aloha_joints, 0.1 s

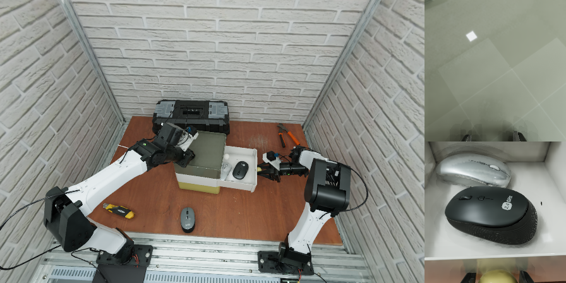R joints -12 110 70 -56 -65 -99, 346 -230 109, 15 89 -42, 99 -16 2, 29. L joints -33 84 75 -39 2 2, 335 82 223, 54 -38 -75, -58 -82 0, 31. Camera -123 -25 859, 64 2 -77, 4 -100 1
[-0.569, 1.466, 1.302, -0.687, 0.029, 0.032, 0.34, -0.216, 1.928, 1.216, -0.983, -1.130, -1.734, 0.31]

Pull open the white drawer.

[-0.569, 1.486, 1.297, -0.736, 0.026, 0.034, 0.33, -0.242, 1.964, 1.256, -1.055, -1.102, -1.784, 0.20]
